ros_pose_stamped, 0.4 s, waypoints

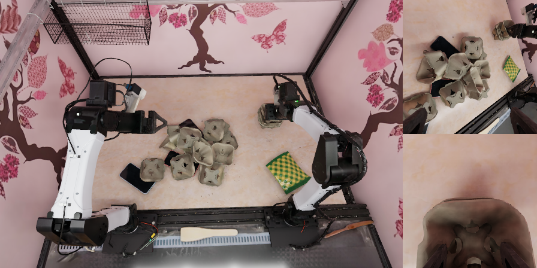R 423 -299 105, 52 -3 -86, -3 -100 2, 57. L 263 187 301, 36 -60 -71, -32 -80 51, 92. Camera -126 47 917, 49 -2 -87, -4 -100 0
right_pose: {position: {x: 0.4229, y: -0.2989, z: 0.1045}, orientation: {x: 0.963, y: -0.012, z: 0.268, w: 0.014}}
right_gripper: {position: 0.0574}
left_pose: {position: {x: 0.2633, y: 0.1873, z: 0.3007}, orientation: {x: 0.921, y: -0.099, z: 0.226, w: 0.303}}
left_gripper: {position: 0.0921}

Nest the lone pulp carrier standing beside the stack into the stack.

right_pose: {position: {x: 0.4314, y: -0.2964, z: 0.1173}, orientation: {x: 0.953, y: -0.006, z: 0.304, w: 0.002}}
right_gripper: {position: 0.0651}
left_pose: {position: {x: 0.2632, y: 0.1873, z: 0.3006}, orientation: {x: 0.921, y: -0.099, z: 0.226, w: 0.303}}
